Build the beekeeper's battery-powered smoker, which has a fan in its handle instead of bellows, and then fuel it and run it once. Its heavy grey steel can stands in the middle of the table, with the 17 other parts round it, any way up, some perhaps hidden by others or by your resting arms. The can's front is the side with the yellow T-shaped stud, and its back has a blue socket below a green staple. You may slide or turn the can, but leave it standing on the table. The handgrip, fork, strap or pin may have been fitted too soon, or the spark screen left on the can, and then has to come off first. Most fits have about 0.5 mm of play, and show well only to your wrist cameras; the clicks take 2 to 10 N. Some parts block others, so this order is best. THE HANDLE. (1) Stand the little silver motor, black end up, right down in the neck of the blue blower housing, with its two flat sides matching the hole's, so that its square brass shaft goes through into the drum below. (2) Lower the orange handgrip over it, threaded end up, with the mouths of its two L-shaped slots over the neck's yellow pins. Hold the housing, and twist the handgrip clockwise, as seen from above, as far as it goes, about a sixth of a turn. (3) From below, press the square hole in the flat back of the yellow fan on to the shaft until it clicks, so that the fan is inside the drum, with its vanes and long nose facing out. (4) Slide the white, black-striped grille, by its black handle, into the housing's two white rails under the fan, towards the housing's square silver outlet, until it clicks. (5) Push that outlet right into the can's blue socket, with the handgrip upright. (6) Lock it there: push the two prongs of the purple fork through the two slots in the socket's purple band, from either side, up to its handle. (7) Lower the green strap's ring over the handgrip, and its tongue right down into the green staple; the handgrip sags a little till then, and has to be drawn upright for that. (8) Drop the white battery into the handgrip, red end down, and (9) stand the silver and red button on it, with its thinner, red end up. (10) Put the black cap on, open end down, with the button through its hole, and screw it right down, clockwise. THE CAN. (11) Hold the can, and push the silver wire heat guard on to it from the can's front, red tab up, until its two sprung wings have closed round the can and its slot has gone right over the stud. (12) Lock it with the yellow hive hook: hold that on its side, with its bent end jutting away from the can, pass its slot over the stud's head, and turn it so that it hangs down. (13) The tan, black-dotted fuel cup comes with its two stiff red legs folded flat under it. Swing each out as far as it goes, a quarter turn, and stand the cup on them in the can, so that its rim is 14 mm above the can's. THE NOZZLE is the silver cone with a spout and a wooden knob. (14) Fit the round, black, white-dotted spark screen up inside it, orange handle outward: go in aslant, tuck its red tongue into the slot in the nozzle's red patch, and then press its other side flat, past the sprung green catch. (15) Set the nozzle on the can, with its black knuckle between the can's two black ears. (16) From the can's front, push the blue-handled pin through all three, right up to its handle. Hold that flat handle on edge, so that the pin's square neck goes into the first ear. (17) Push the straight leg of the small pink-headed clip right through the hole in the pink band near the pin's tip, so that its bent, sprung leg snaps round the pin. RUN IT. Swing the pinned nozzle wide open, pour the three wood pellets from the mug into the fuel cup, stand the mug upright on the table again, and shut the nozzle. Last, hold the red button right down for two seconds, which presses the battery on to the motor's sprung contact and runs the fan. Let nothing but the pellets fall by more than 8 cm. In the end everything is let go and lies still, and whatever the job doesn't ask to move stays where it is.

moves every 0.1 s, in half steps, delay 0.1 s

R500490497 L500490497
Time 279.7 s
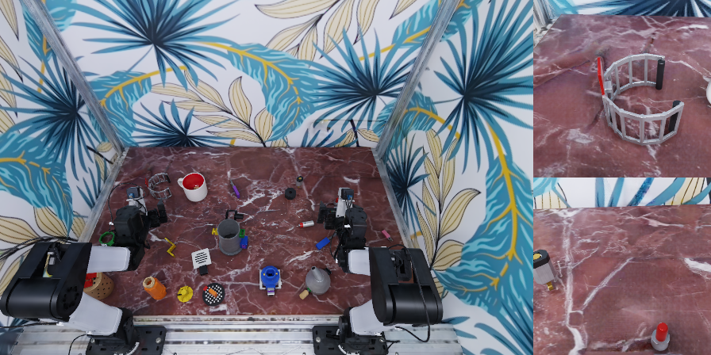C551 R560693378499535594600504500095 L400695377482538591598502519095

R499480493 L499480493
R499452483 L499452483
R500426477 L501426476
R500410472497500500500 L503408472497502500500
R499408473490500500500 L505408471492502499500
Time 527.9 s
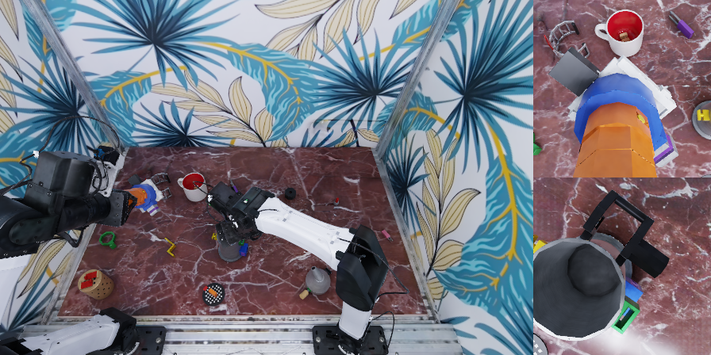C551 R486680342489596527593500538087 L425629335511577563598503480038

R651432493514528499500 L609552520516576539490
R650432492514526499500 L613546522520578538490
R650434492514526499500 L617544524522582536490
R652440488513524497500 L623546524522584536490
R644444487510522497500 L627552523519584536490
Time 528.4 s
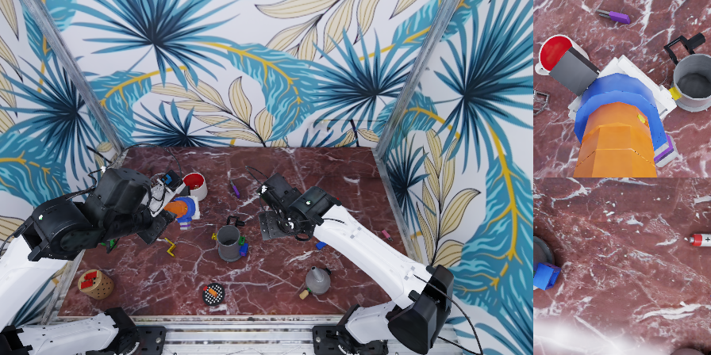C551 R515666341492592539598501519087 L445641335524578558572525436038

R635450486508518494500 L633554518518588535490
R617458485505514493500 L635554514516590533490
R598462485503510495500 L634556510516592533490
R576464485504504499500 L636558506514594533490
R560462488506502501500 L635558501514594533490
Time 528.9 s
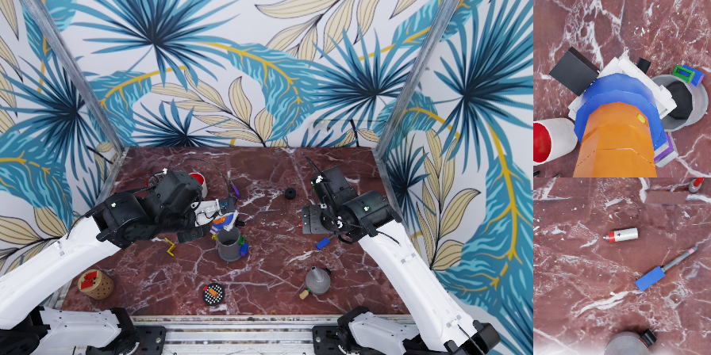C551 R539657340500589545600498502087 L465651338532581549528541413038

R544466490507498502500 L636552500512596531490
R532470492507496502500 L638540499514596527490
R521476494504496502500 L637538497514596527490
R512478496504494502500 L634542494513596528490
R503480497504494505500 L618560487504590533490
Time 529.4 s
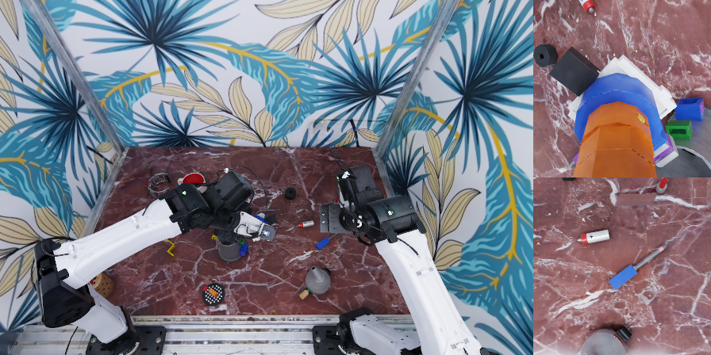C551 R550653339503588547600498497087 L489664341534588534468545417038

R502484499504494505500 L599578482496582539490
R499486498504496505500 L562600475484564547490
R497484500505496503500 L534618470473548553490
R497484500505496503500 L504620463466532553490
R497484500505496503500 L486616460462520554490
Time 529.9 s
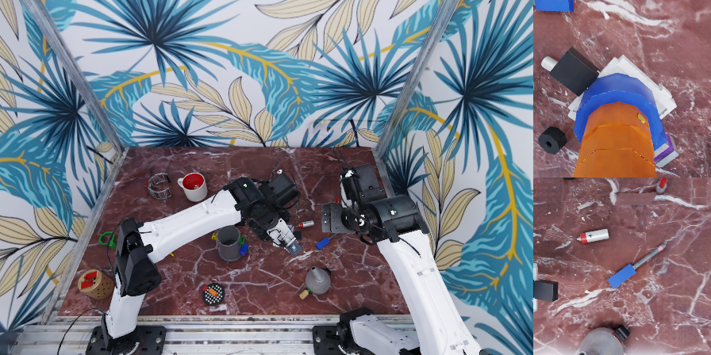C551 R550653339503589546600498498087 L511680344523595520425531441038

R497484500505496503500 L475594456464512547490
R497484500505496503500 L472576456466508540490
R497484500505496503500 L464554455472506533490
R499486498 L460538457475506526490
R500490500 L456526461478506520490
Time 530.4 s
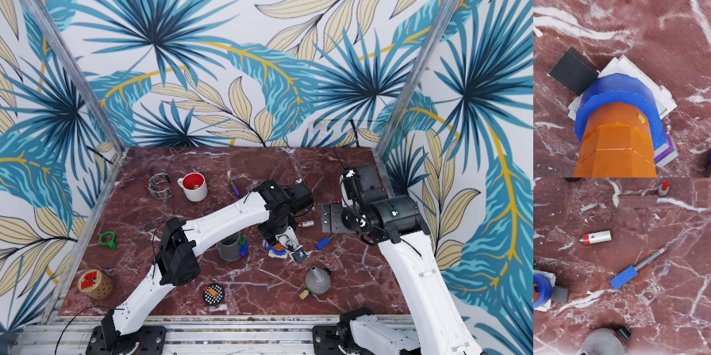C551 R550651339501588548600499500087 L511695344504600508419508442038

L458522467481504518490
L462522466483504514490
L464518468484504513490
L469508471485502510490
L477492478488502504490
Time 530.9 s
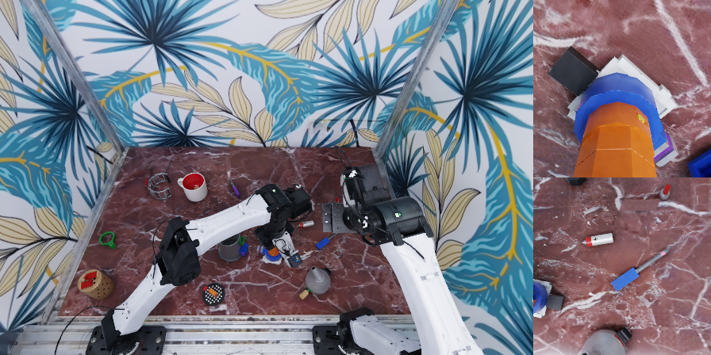C551 R550651338500587549600499500087 L508699342498600504418501443038

L478490476488502504490
L477490475489502506490
L477492475489502506490
L477490475489502506490
L477492475489500506490
L477490475489500506490
L477490475489502506490
L477490475489502506490
L477490475489500506490
L477490475489500506490
L477490475489500506490
L477490475489502506490
L477490475489502506490
L478492476489500506490
